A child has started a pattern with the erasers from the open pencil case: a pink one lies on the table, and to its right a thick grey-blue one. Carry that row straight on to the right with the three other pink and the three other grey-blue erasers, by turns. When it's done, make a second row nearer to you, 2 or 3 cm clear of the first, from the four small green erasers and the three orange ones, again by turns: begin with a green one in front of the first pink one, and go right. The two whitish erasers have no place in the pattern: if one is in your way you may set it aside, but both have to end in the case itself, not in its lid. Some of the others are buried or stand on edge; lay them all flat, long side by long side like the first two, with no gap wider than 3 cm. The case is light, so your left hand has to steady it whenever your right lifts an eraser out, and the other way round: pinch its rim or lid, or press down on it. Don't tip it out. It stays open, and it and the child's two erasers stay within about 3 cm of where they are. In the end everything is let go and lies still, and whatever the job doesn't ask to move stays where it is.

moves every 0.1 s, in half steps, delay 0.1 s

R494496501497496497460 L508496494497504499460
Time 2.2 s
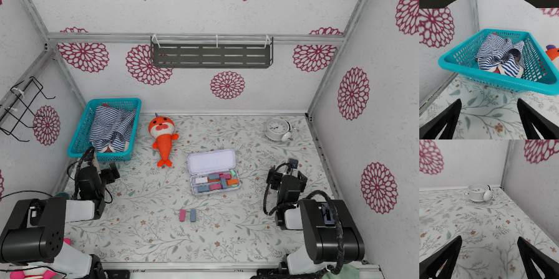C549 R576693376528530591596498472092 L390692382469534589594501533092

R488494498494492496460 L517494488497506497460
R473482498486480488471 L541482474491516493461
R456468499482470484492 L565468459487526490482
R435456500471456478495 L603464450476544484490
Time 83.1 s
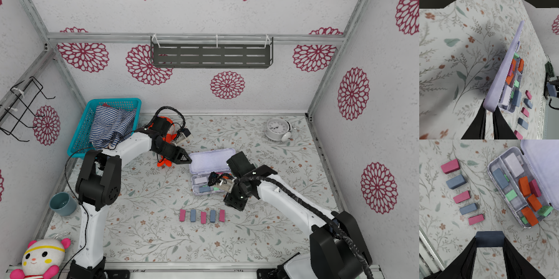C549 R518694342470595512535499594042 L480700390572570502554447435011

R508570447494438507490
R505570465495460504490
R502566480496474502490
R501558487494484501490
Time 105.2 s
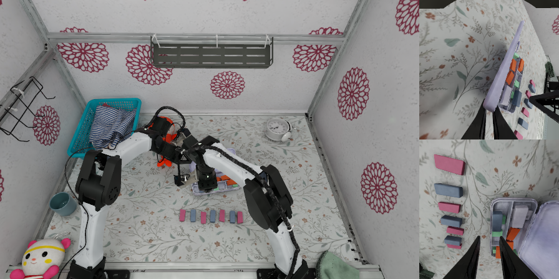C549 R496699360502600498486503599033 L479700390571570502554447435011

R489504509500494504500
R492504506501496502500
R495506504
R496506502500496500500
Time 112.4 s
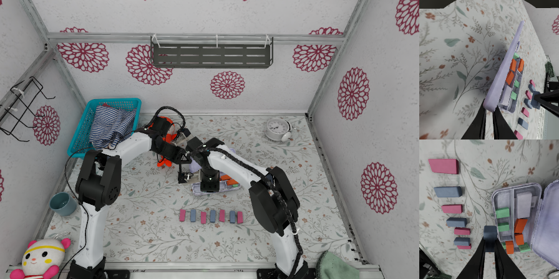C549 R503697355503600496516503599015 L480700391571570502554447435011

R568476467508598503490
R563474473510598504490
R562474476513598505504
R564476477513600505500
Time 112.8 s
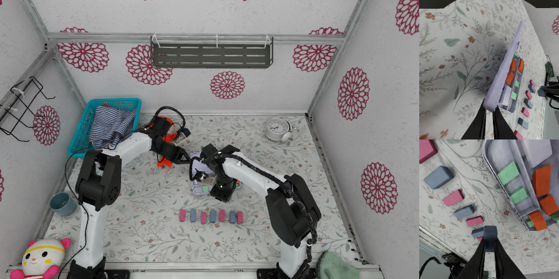C549 R515697347503600494558503582015 L480700391571570502554447435011

R565478474512600503500
R565478474512600503490
R562482478512600503490
R562486478512600503504
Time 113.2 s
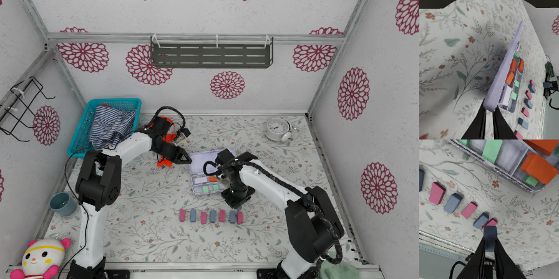C549 R527696340502600494588501547015 L480700391571570502554447435011

R558504484513594505500
R555518485515590504500
R540536496515570504490
R525544507515554504490
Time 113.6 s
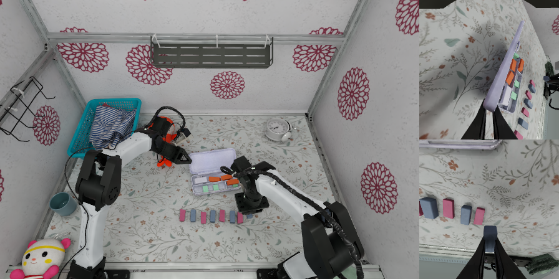C549 R536700333501600495600500507015 L480700391571570502554447435011

R509542516515534504504
R502536519512520503500
R497526519512512503500
R496524517507506501490
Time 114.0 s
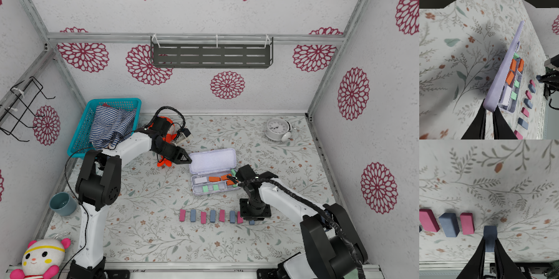C549 R538707332500600496600500495015 L480700391571570502554447435011

R497518512507504501490
R498512510504504500504
R498504510506504499500
R500500511506504499500
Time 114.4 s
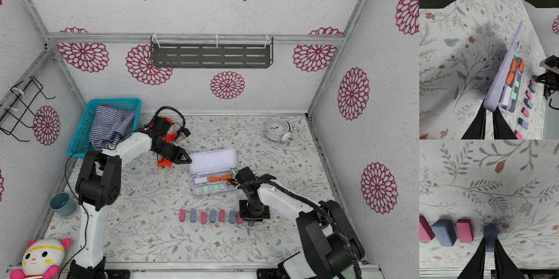C549 R538710333500600496600500494015 L480700391571570502554447435011

R500500511506504499500
R501498508504504500500
R501498508
R501498508
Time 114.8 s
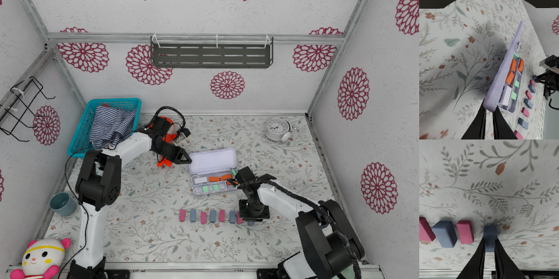C549 R538710333499600496600500494015 L480700391571570502554447435011

R501498508504502500490
R501498508
R501498508504502500504
R501498508
R501498508
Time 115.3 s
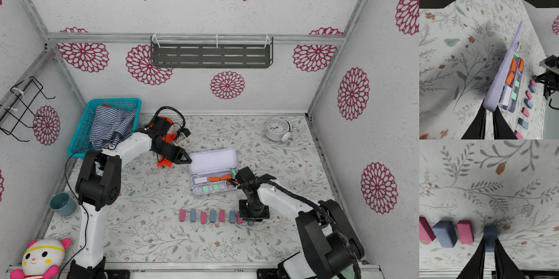C549 R538710333499600496600501494015 L480700391571570502554447435011

R501498506504502498490
R500498504
R502498504504502498504
R502498504
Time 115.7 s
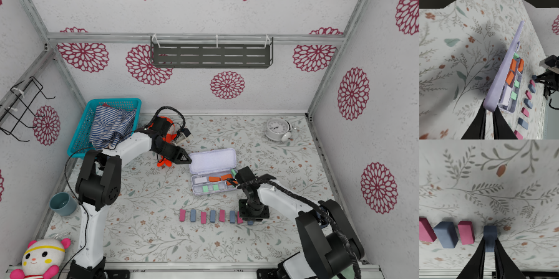C549 R537710333499600497600501494015 L480700391571570502554447435011

R504498505
R503498503504502498490
R503498503
R502496504504502498504
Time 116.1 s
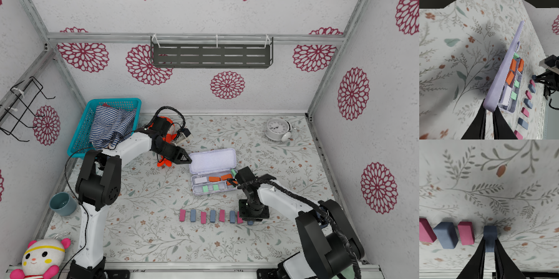C549 R537711333499600497600501493015 L480700391571570502554447435011

R502496506
R502496506
R502496506
R502496506
R502496504
R502496504504500498490
R502496504502500499514
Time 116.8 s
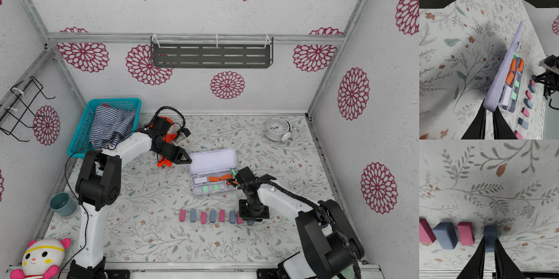C549 R537711333499600497600501493015 L480700391571570502554447435011

R503496503502502499515
R502496504502500499513
R502496504
R502496504
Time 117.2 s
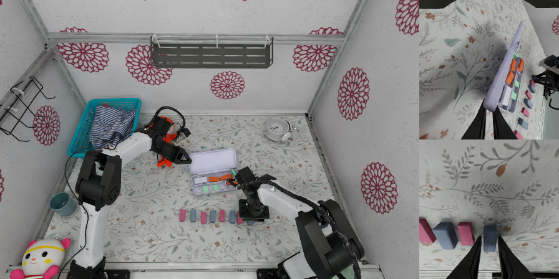C549 R537711333499600497600501493029 L480700391571570502554447435011

R502496504
R499478509506500499500
R496462515509500501500
R496436515507498501500
R494414518508498503500
R494404527504478500510
R495404530500458496510
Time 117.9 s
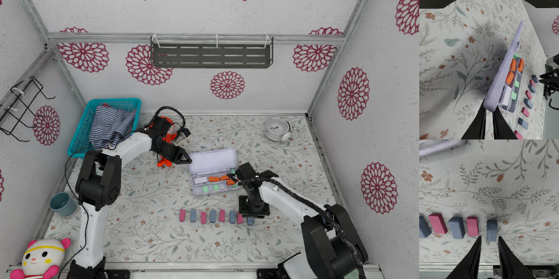C549 R536702336497600500600503495033 L480700391572570502554447435011

R497432538495436493506
R497464545492422491500
R499490548489412489500
R495496554492406491500
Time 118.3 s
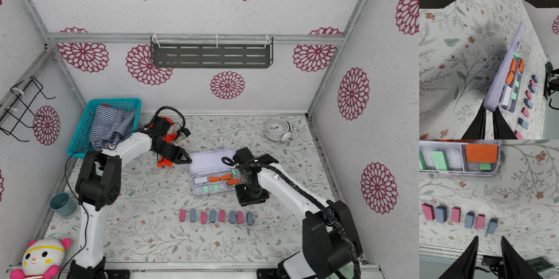C549 R534694343500600498596500527038 L480700391572570502554447435011

R493490564497404493500
R490488567500404496500
R490490567498404496500
R490490567497404499500
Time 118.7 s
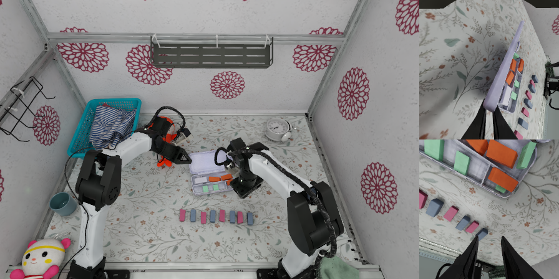C549 R531694354503600498575499567038 L480700391572570502554447435011

R490492567497404499500
R490492567497404499500
R489492566497402499500
R489492566497402499500
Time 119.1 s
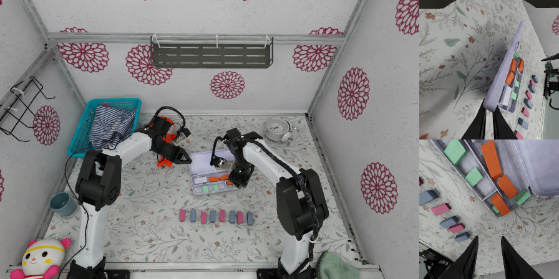C549 R528694365504600499538499593038 L480700391572570502554447435011

R490494563497404499500
R491494560497404499500
R493500555496410500500
R493506551496416500500
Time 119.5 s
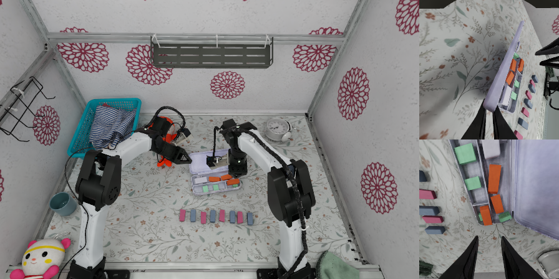C549 R524694376503600502494499600038 L480700391572570502554447435011

R498520542497426497500
R500532535498436494500
R503534523499454492500
R504532520502470490500
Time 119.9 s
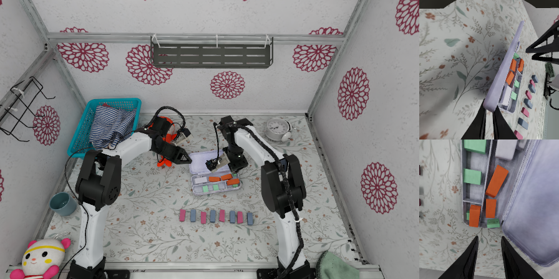C549 R524699381505600501463501593038 L480700391572570502554447435011

R503520516505482491500
R502516510504488494500
R503516501499492494500
R505514496498496494500
